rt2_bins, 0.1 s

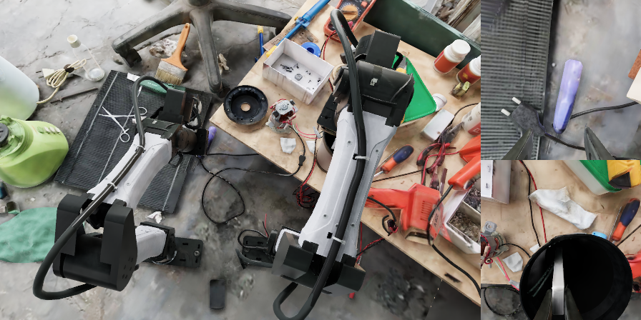R 232 -249 268, 22 -20 -95, -47 -88 8, 10. L 277 78 64, 33 -18 -93, -13 -98 14, 46. Camera -43 -43 842, 33 0 -94, 3 -100 1

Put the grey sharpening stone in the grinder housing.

0 129 128 126 128 130 128 255 128 128 127 129 130 129 126
